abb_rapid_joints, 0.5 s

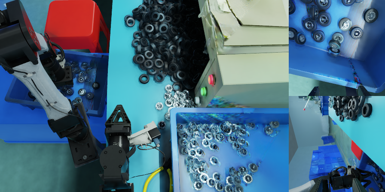R joints 72 104 35 57 2 91, 151 208 131, 34 92 -20, -8 -18 -98, 39. L joints 94 110 40 -22 0 14, -16 471 -74, 1 -3 -100, 98 -18 1, 49. Camera 142 -8 744, 14 36 -92, 93 -37 0
T_ROB_R: MoveAbsJ [71.6,103.7,34.9,57.3,1.5,90.6], vmax, fine, tool0;
T_ROB_R: g_MoveTo 39.5;
T_ROB_L: MoveAbsJ [93.8,109.9,39.8,-21.9,0.1,14.2], vmax, fine, tool0;
T_ROB_L: g_MoveTo 49.5;

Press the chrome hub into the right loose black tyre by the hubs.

T_ROB_R: g_MoveTo 40.5;
T_ROB_L: MoveAbsJ [93.8,107.8,39.5,-22.0,0.3,14.1], vmax, fine, tool0;
T_ROB_L: g_MoveTo 50.1;
